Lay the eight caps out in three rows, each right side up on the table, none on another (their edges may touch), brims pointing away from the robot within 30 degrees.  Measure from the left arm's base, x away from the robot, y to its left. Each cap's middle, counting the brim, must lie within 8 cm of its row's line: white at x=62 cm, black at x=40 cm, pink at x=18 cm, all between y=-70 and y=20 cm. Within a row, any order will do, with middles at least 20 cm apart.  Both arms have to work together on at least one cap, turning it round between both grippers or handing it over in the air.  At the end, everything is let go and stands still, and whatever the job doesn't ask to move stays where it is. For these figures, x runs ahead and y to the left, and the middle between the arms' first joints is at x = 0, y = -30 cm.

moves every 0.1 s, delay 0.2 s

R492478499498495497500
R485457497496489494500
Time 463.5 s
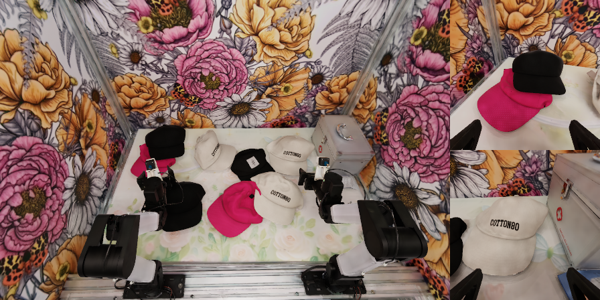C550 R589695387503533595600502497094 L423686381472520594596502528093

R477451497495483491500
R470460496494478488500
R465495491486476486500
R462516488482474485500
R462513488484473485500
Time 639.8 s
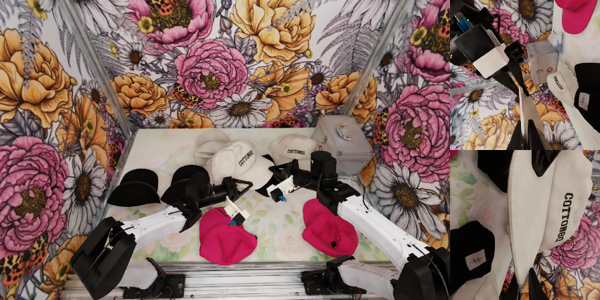C550 R535663365427538557472408526010 L518662349594510534484598515007

L499507499
L499507499
L499506499
L499504500
R499497501 L499503501
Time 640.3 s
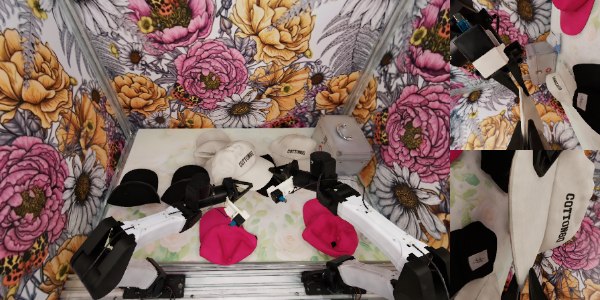C550 R535664364428539557472408527010 L518663349594511534484598515007

R499496501 L499503501
R499496501 L499502501
R499496501 L500502501
R499496501 L500502501
R499496501 L500502501
R499496501 L500502501
R499496501
R499496501
R499496501
R499496501
R499496501501500501538
R499496501501501501538
R499493502501501502527 L500498501
R499486505504502504500 L501480502499499493500
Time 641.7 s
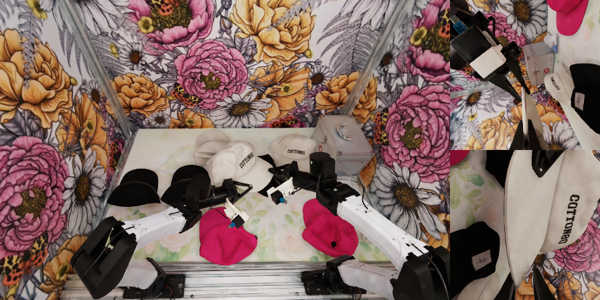C550 R535666363428542555469409529033 L517667348593515533479597516004

R498484506505502505500 L501478502498499492500
R498484505505502505500 L501478502498499492497
R505483500505501504500 L501479502499499492497
R513483493504501503500 L502481501499500493497
R521484484503500502500 L502484500500500495497
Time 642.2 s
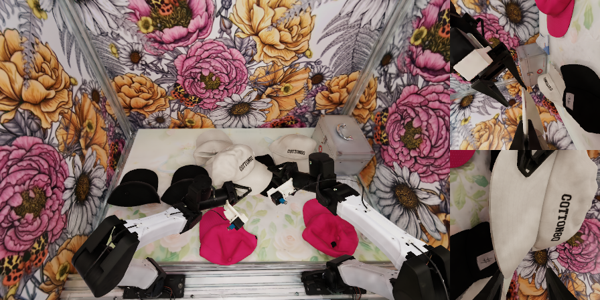C550 R535667363428543555469410530047 L517669348593517534477596514004

R526489478 L502488500500501496497
R525507474495498498500 L503480501506501494497
R523523474489498496500 L503476502509501494497
R516539480486501496500 L503475517507497495497
R510548486485504496500 L502474532505492495497
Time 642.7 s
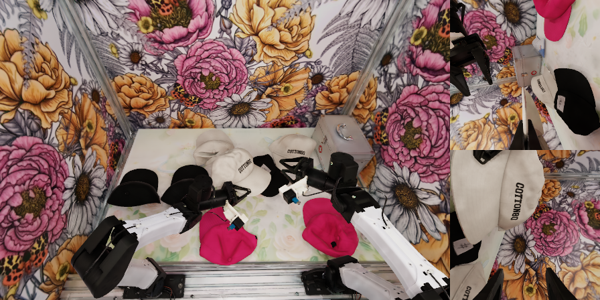C550 R543652360427528563476404515047 L517672348592521533477597505004

R507554491485507497500 L502475545502488496497
R507546496486508497500 L499483539501488498497
R507541499489510497522 L496490541499486500497
R508538501490511498522 L494494543497485500497
R509543501490513498512 L492494552496483501497
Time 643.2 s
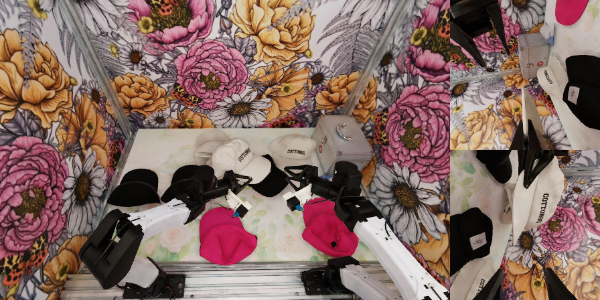C550 R547658357430530565476405519052 L518666357590517540479598504004

R509540501489511497500 L492494542497486500497
R509539501490512497500 L490494541497485500497
R510539502491513498500 L489495542496485500497
R511544501491514498500 L488495550496483501497
R510540501490512497500 L488496542497485501497
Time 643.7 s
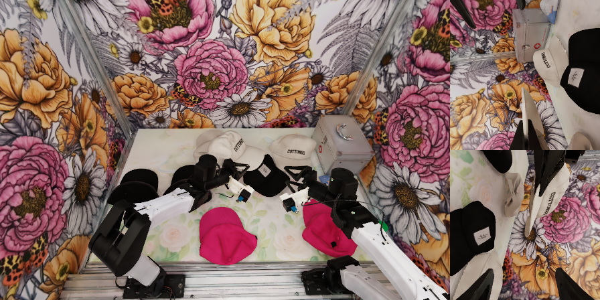C550 R548663358437529572479404521069 L516665372583522552478597495004

R511538502491512497500 L486497541497485501497
R511537502492513497500 L484499542497484501497
R512544501491514497500 L482498549496483500497
R511540500491512497500 L484498540498485500497
R512538501492512497500 L482498539498485500497
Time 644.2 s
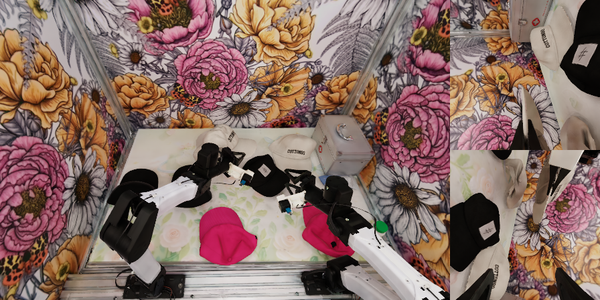C550 R550668359445528579483404522069 L512665386573527563478596484004

R512538502492513497500 L480499540497484500497
R512543502492514497500 L477498547497482500497
R512540501491512497500 L480497538498485500497
R513540501492513496500 L478499536498485501497
R514540501492514496500 L476501537498484501497
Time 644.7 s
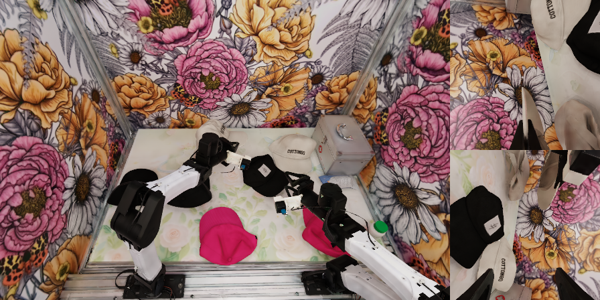C550 R551674361453527584487404523069 L506666401561531573482595475004

R513543500492514496500 L473501544497482501497
R513540500491512496500 L476501536498485501497
R514538500492513496500 L473502535498485501497
R514537500493514496500 L472502534498484501497
R515542500493515496500 L468502541498482500497
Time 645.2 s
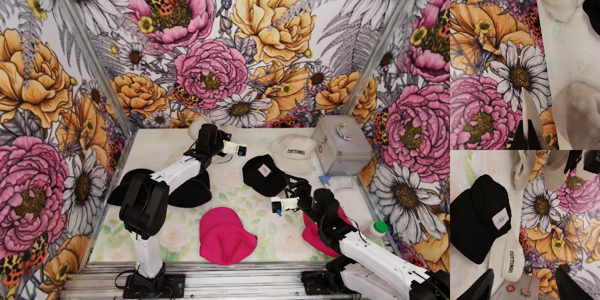C550 R553679362463527589491404525069 L499667413548536580485593467004

R515539499493513496500 L473502532499485500497
R516536499494513496500 L470504531499484501498
R516534499495514496500 L468505531498484501497
R515538499494515496500 L465503537498482501497
R515535497494512496500 L470502529499485501497
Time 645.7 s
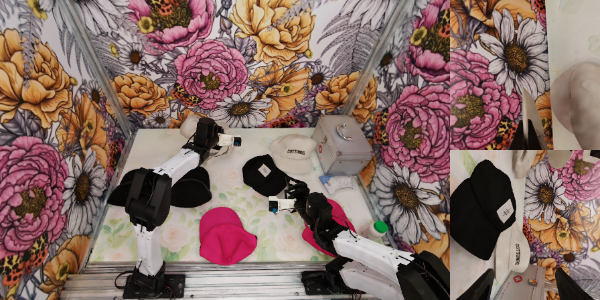C550 R554685364474526593495403526069 L490669424534540585491592461004

R516532497495513496500 L466504527499484501497
R517531497496514496500 L464506526498483501497
R516537497495515496500 L460506532498481501497
R517534496494512495500 L467505525499485501497
R516524495495509496500 L463507523499484502497
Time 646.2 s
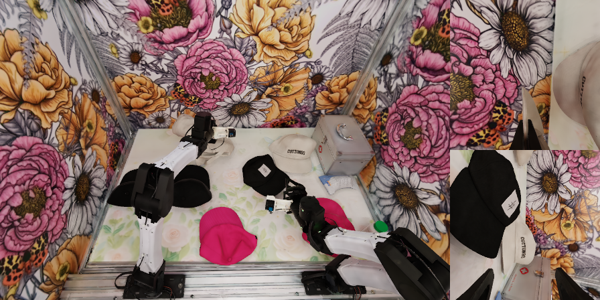C550 R556691365484526595498403526069 L480671434520543588498590456004

R514516494496507496500 L461508522499483502497
R512519493494505495500 L457508527499481502497
R511523492492504494500 L465506521500485502497
R510524491492503493500 L461508518499484502497
R509523492492503494500 L459509517499483502497
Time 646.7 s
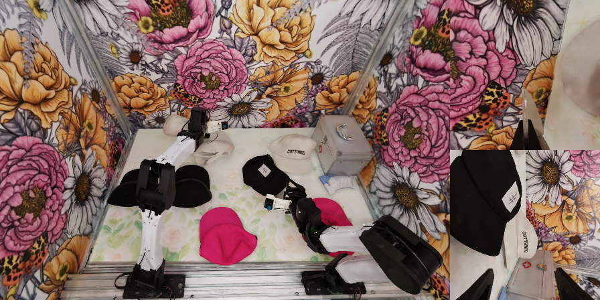C550 R557693366490524597502403524069 L468674443504546589506589454004

R507520493493502494500 L454508521499481502497
R504514496495501496500 L462507516499485502498
R502509498497500498500 L458509513499484503497
R500504499 L456511512499483503497
L452511515499481503498
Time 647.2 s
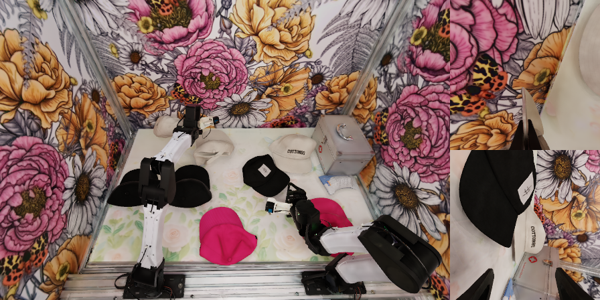C550 R560698364494530595498405530069 L455677448489548587513587453004

L461509511499484503497
R499498501 L458511508499483503498
L455512505499482503498
L450511507499481503498
L459510505499484503497
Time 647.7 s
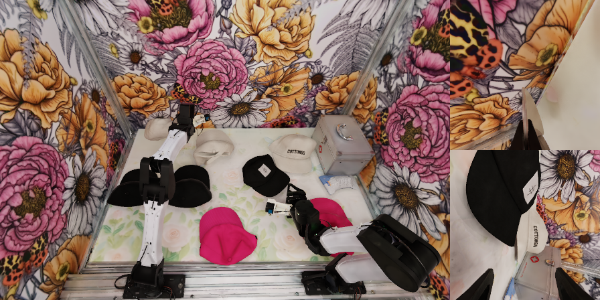C550 R560699364495531595497405531069 L442680452474550583520587454004

L455511502499483504497
L454513500499482504497
L450513500499481505498
L459511500499484504497
L460515497499485504498
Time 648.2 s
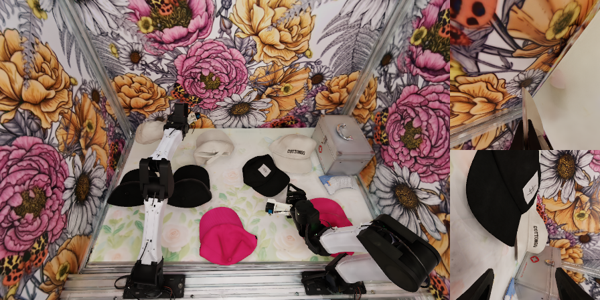C550 R560699364495531595497405531069 L428684454459550576527586457004

L464515496499486504497
L467515496499486504497
L470514497499488504497
L477516498499490504497
L483516498500493504497
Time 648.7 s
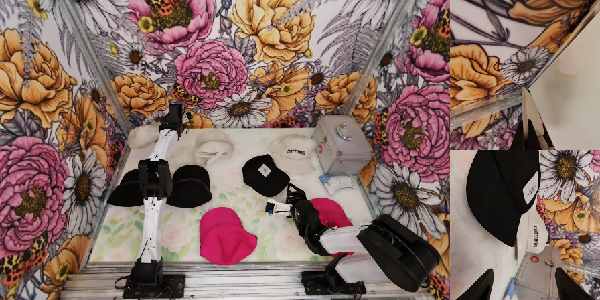C550 R560699364495531595497405531069 L417688454448550569531586460004

L488514500501495504498
L490513501501496503497
L491513501501496503498
L491512501501496503498
L491515501501496503498
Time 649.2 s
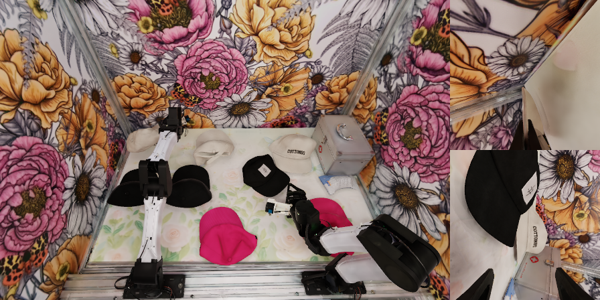C550 R560699364494531595497405530069 L414693453445551566532586460004

L491518500500496503498
L490518500500496503498
L491515500500496503498
L491512500500496503498
L491511499500496503498
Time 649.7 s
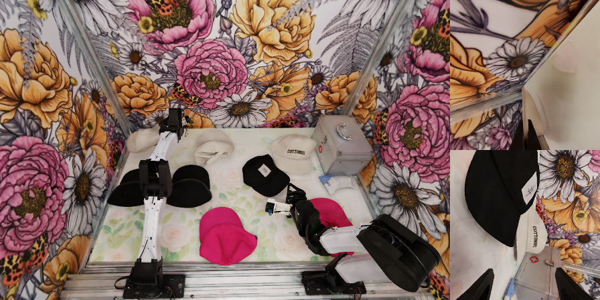C550 R560699364494531595497405530069 L414694454445550567532586461004

L491510499500496503498
L490509499500496503498
L492509499500497503497
L493508499499498502498
L495504499
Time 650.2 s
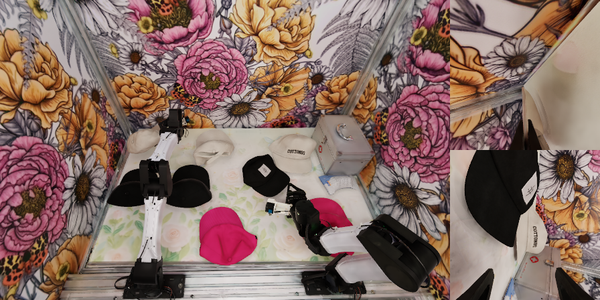C550 R560699364494531595497405530069 L413695454444549566532587462004

L498499500
L500495501
L501495501
L502495501
L501495501
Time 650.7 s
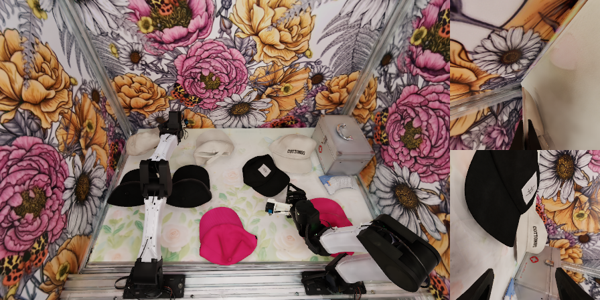C550 R560699364494531595497405530069 L412698453442549564532587462004

L501495501
L501495501
L501496501
L501496501
L501496501
L503501498501506500508
L505507495502512501500
L510514490501512500500
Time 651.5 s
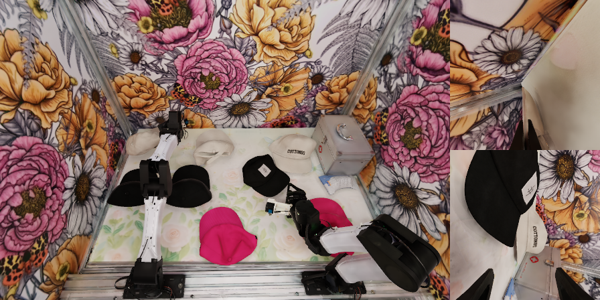C550 R560699364494531595497405530069 L412698454442549565531587462004

L514513489502508498500
L515518490502505497500
L517524490501504496500
L516526489499503496500
L515530489497503495500
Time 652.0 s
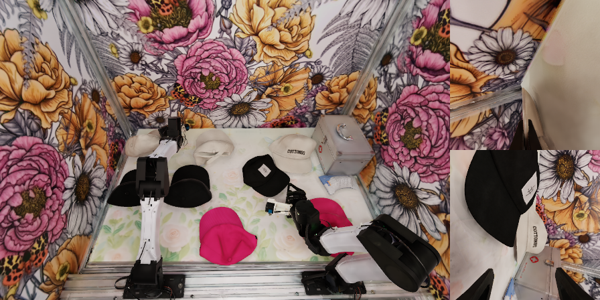C550 R560699364494530595497405530069 L412701450444544570524590462004

L515533489495503494500
L515535489494503494500
L515535489494503493500
L515537488493503493500
L516540488493503493500
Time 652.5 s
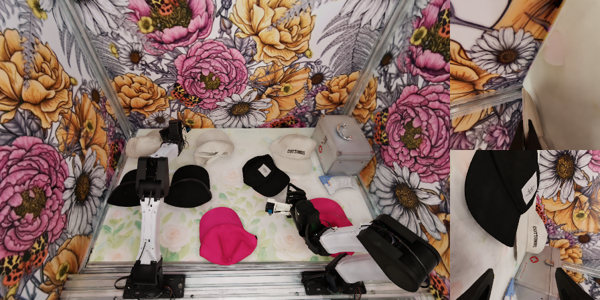C550 R560699364494530595497405530069 L413701450443540572522592466004

L516542488492504492500
L516544487492504492500
L516543488491504492500
L516543488491504492500
L516542488490504491524
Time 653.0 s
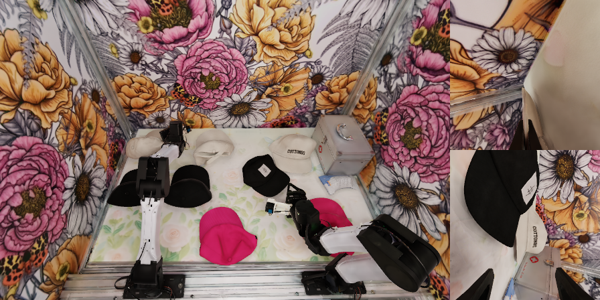C550 R560698364494530595497405530069 L413702450442538572521593468004

L516542488490504491524
L514538489491503493515
L511529491494502495500
L508523493495502497500
L504515496497501499500
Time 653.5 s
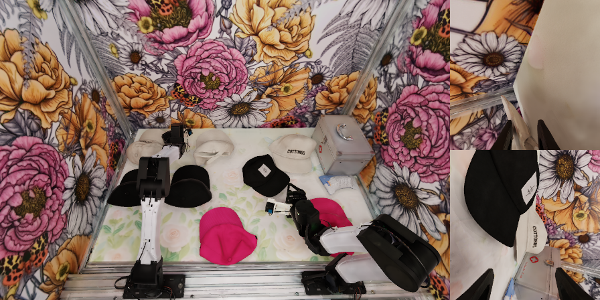C550 R560698364494530595497405530069 L416708448446544572525590464027

L500507499
L499502500
hold
hold
hold
